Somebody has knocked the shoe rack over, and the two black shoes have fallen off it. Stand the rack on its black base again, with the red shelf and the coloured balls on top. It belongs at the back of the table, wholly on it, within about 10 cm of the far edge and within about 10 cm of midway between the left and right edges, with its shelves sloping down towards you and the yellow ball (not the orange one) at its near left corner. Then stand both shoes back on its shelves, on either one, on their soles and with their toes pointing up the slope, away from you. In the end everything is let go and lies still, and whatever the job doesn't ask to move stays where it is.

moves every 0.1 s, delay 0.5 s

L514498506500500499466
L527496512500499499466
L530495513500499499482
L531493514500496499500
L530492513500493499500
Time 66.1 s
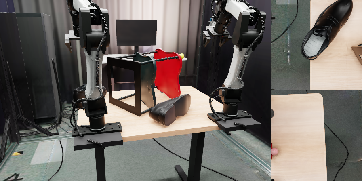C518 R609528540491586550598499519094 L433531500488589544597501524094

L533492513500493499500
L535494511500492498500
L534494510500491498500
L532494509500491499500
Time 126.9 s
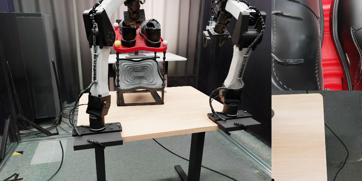C518 R609528540491586550598499519094 L501504526507564576599488501010

L501524498491501505500
L501522497491501504500
L501518497492501504500
L502508501498501502500
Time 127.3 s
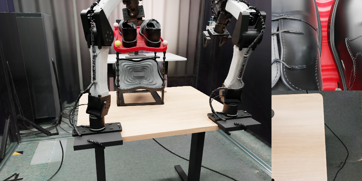C518 R609528540491586550598499519094 L500499526509559580599484501030

L502497504504501501500
L502484507512501499500
L502469509519501498500
L500452506526500496500
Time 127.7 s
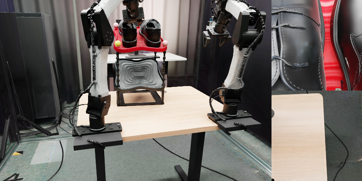C518 R609528540491586550598499519094 L499502525507563578599486502030

L498438503532500495500
L497430489535500494500
L498426476536500494500
L499437479529499495500
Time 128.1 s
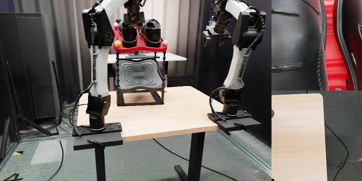C518 R609528540491586550598499519094 L500506528507563578599489500030

L498446488523499494500
L496459498517498494500
L497474500511498496500
L498480498509498497500
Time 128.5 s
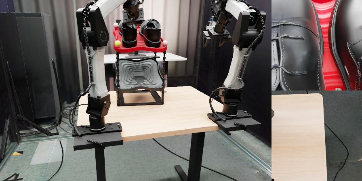C518 R609528540491586550598499519094 L500496524509544589599489496030

L498481497508499497500
L497483496506499498500
L498486496505500498500
L499491496503500498500
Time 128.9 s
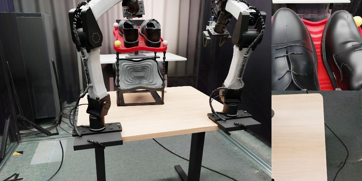C518 R609528540491586550598499519094 L500489523510534593599486495030

L500494498
hold
hold
hold
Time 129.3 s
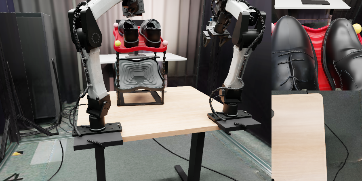C518 R609528540491586550598499519094 L499485523509528596599485496030

hold
hold
hold
hold
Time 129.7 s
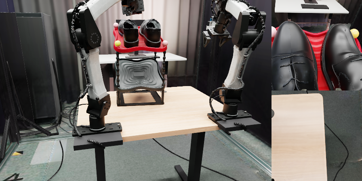C518 R609528540491586550598499519094 L499484522509527596599484495030

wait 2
L501503500
L501503501
L501504501
L501504501
L501504501
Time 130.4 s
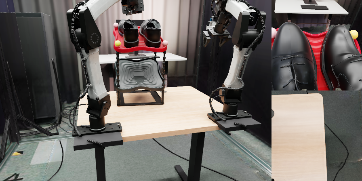C518 R609528540491586550598499519094 L499483522509526596599484495030

done
